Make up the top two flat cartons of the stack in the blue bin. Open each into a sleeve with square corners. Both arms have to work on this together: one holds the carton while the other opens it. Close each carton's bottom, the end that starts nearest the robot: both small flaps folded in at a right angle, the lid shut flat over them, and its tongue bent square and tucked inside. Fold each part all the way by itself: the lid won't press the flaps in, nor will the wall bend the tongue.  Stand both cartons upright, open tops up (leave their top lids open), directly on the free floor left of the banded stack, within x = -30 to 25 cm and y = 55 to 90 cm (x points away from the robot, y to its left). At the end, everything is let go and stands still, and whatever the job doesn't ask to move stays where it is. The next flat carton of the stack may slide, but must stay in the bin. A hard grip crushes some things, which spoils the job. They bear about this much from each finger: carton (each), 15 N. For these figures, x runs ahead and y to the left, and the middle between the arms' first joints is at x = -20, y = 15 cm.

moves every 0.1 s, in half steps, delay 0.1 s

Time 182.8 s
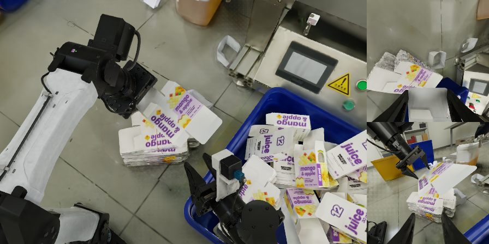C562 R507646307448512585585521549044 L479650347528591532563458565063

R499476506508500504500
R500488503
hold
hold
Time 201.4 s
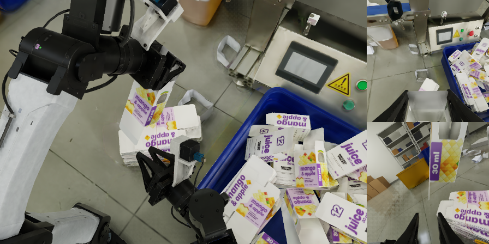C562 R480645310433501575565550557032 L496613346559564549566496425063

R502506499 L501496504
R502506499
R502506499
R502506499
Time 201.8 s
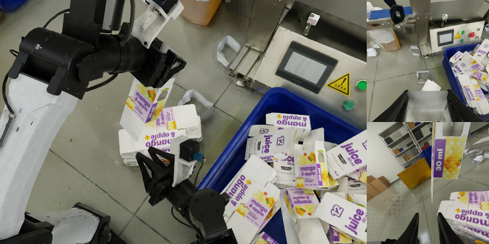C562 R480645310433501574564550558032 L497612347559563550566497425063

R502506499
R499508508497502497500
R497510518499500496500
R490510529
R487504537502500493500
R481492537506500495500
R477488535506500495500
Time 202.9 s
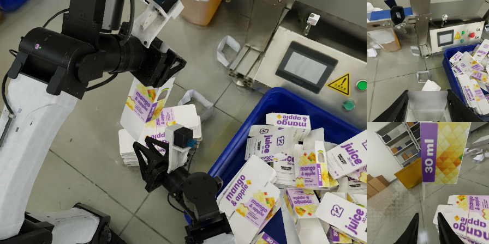C562 R477648318433502574565549558032 L497612347559563551566497425063

R489496506 L500504497
R489494506
R489494506
R489496506
R493496504
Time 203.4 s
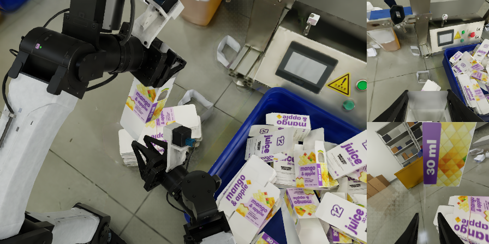C562 R476647318432502574565549558032 L497612347559563550566497425063

R498502504
hold
hold
hold
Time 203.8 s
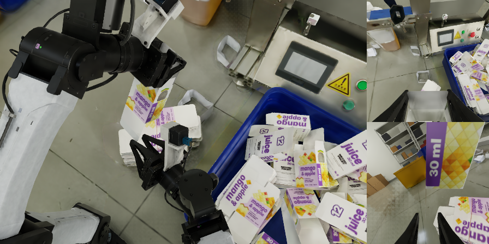C562 R476647318433503574566548558032 L497612347559563550566497425063

hold
R499496498500500500474
R499496498500500500474
R501496502509500492487
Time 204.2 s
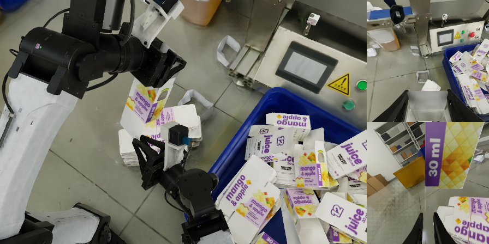C562 R476648319433503574566548558011 L497612347559563550566497425063

R504496502519498482500
R508498506539498460500
R515500511557498440500
R521502516576498419500
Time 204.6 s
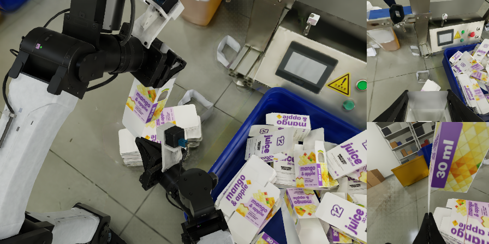C562 R476648319433504574571534562002 L497613347559563550566497425063

R525500518589496403500
R527494520601496393500
R525490518608494385500
R521488516611494380500
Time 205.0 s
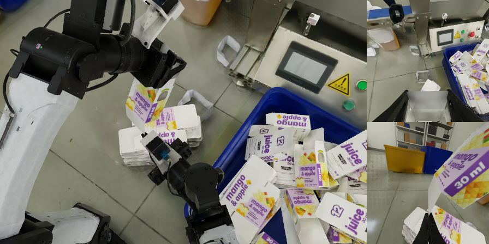C562 R479648322435504576572474564002 L497613347559563550566497425063

R520486515611492377500
R517484512610492378500
R515486509605492379500
R512490505596494390500
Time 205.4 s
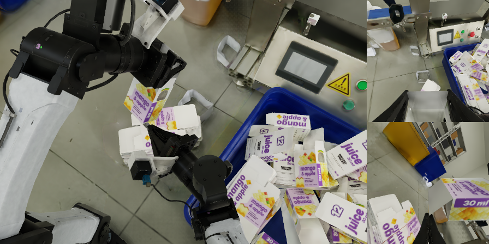C562 R482645325435501576536413533002 L497613347559563550566497425063

R508492501588494399500
R506494498569494420500
R505494496553494438500
R503494495532494460500
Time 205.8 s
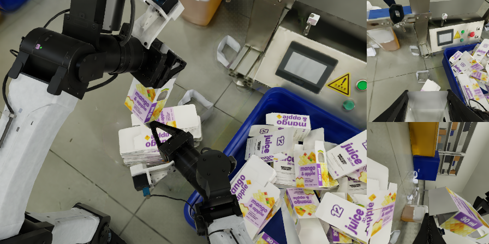C562 R483644327434502575491401494002 L497613347559563550566497425063

R503494495518496478500
R503492495510496490500
R503490495505496496500
R503490495
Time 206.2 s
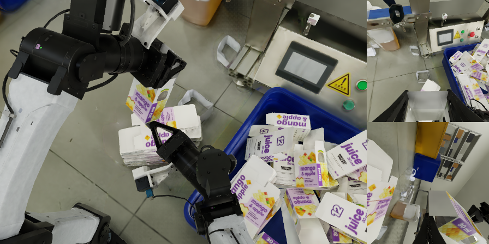C562 R483644327434503575478404484002 L497613347559563550566497425063

R503490495
R503492495
R503492495
R503492497
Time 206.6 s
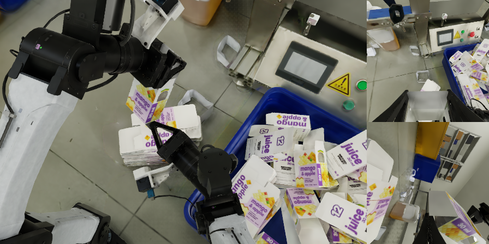C562 R484644326433503574477404483002 L497613347559563550566497425063

R503492497
R502494499
R502496499
hold
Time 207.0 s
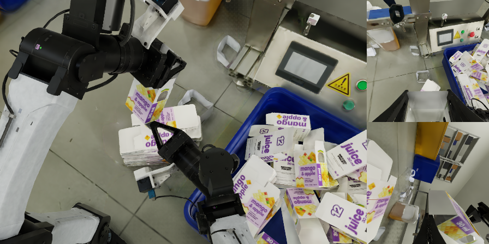C562 R484644326432502574478404483002 L497612347559563550566497425063

hold
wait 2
R500502500500502500507
R500500500500502500507
R500500500500502500505
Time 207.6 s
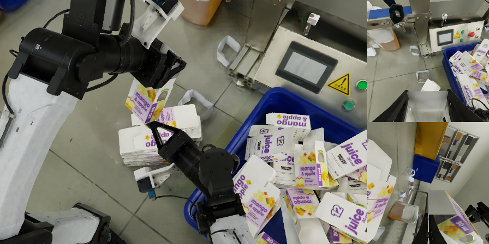C562 R484643326432502574478404482006 L497612347559563550566497425063

hold
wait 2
R508504491
R519504482
R513502469494502524500
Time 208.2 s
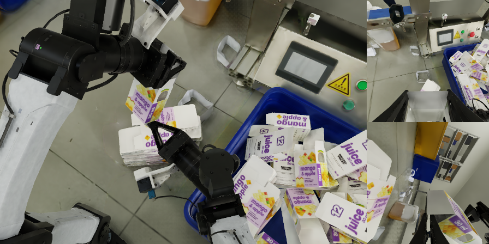C562 R484643325432502574478404482007 L497612347559563550566497425063

R505500462487504547500
R488498463481506571500
R479490471479510585500
R464482478480510592500
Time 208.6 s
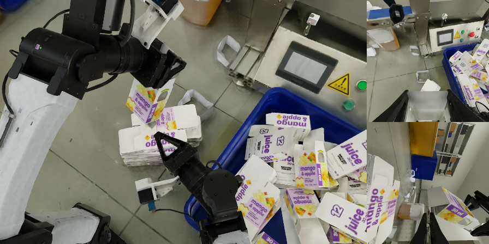C562 R486645320435497576492401490007 L497612347559563550566497425063

R466490484475512596500
R471486509482512572500
R475482529490510550500
R493488542496510529500
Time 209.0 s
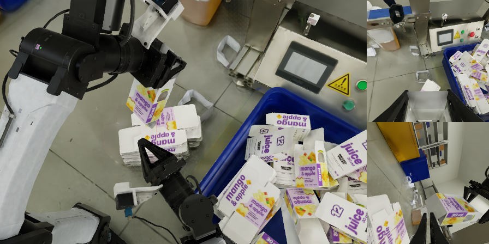C562 R478644316442480579534406501007 L497612347559563550566497425063

R503496541498506517500
R510510531499504508500
R513516525
R515514524
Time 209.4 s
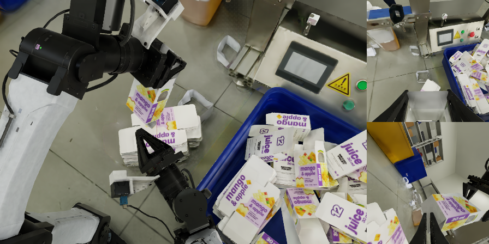C562 R477642321446476581542409501007 L497612347559563550566497425063

R513510523
R509506521
R508506519
R508508519
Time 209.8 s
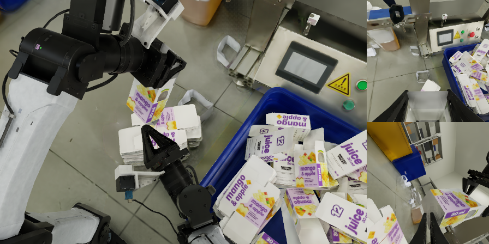C562 R480641323448475582543410500007 L497612347560563550566497425063

R507510518
R503512516
R503514516
R500514516
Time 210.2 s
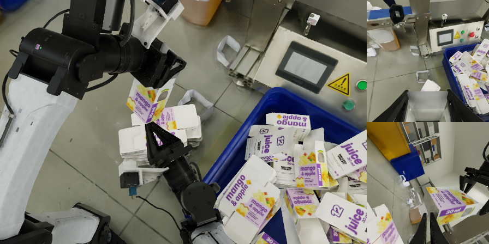C562 R482640325449474582544410498007 L497612347560563550566497425063

R500514516
R500516516
R500514516
R499514514
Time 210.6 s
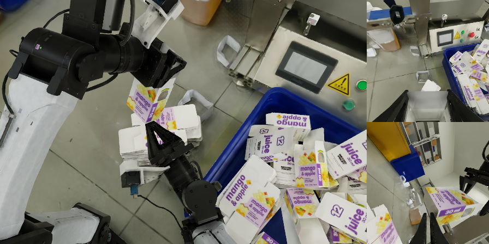C562 R482640325448474581543410499007 L497612347560563550566497425063

R499514514
R500514513
R500514513
R500514510
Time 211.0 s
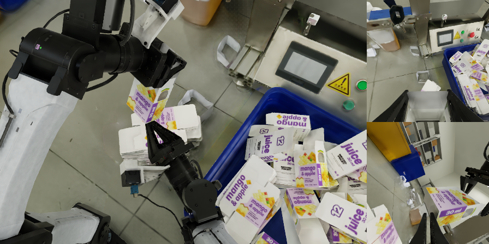C562 R482640326447474581543410499007 L497612347560563550566497425063

R499512506
R497510503
R497506500
R497504500
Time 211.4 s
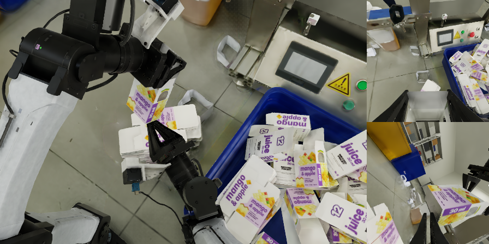C562 R483641327448475581543410500007 L497612347560563550566497425063

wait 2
R509508482
R519514466
R541506443
R562484428
R585462414 L485504510503494500500
